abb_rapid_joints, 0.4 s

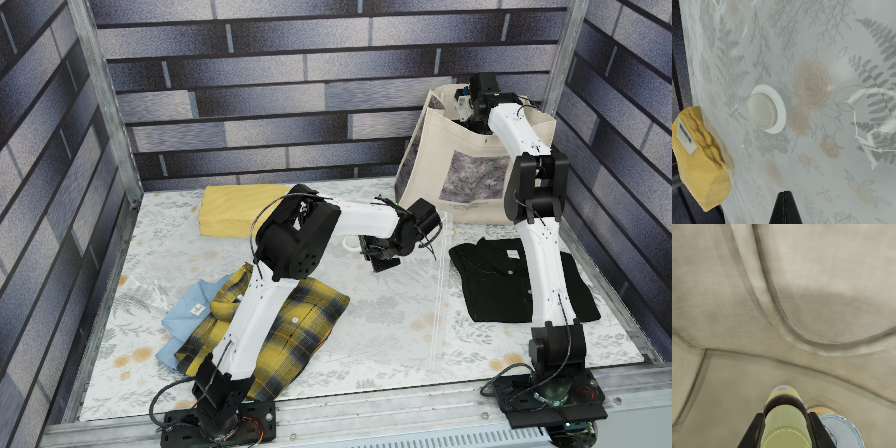R joints 0 141 146 -54 -4 -4, 625 -296 182, 65 7 -75, 9 -100 -1, 26. L joints -56 126 95 -44 -44 21, 364 -15 72, 68 24 -69, -65 -23 -72, 0. Camera -498 152 874, 76 -9 -64, -11 -99 0
T_ROB_R: MoveAbsJ [-0.1,140.9,145.7,-53.6,-3.8,-4.4], vmax, fine, tool0;
T_ROB_R: g_MoveTo 25.5;
T_ROB_L: MoveAbsJ [-55.6,125.7,95.5,-44.0,-44.0,21.2], vmax, fine, tool0;
T_ROB_L: g_MoveTo 0.0;

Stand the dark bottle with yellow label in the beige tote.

T_ROB_R: MoveAbsJ [0.5,141.9,144.0,-52.1,-2.3,-3.3], vmax, fine, tool0;
T_ROB_R: g_MoveTo 0.0;
T_ROB_L: MoveAbsJ [-55.7,125.9,94.9,-44.2,-45.5,20.9], vmax, fine, tool0;
